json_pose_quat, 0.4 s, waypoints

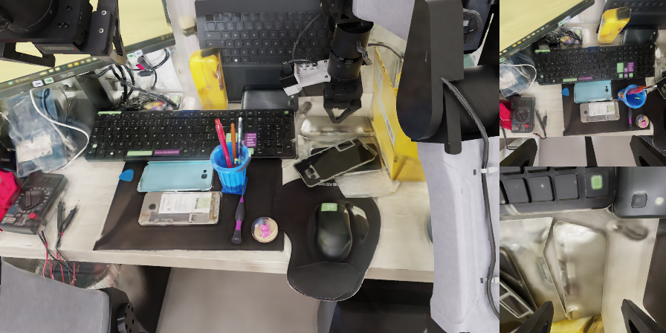R 476 -99 64, 14 2 -99, 99 0 14, 66. L 278 252 303, 47 -1 -88, 0 -100 2, 92. Camera -80 1 530, 64 10 -77, 9 -99 -5
{"right": {"position": [0.476, -0.099, 0.064], "rotation": [0.042, 0.704, 0.707, 0.054], "gripper": 0.066}, "left": {"position": [0.278, 0.252, 0.303], "rotation": [0.007, 0.970, 0.004, 0.242], "gripper": 0.092}}

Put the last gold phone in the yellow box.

{"right": {"position": [0.477, -0.099, 0.015], "rotation": [0.028, 0.702, 0.711, 0.028], "gripper": 0.067}}
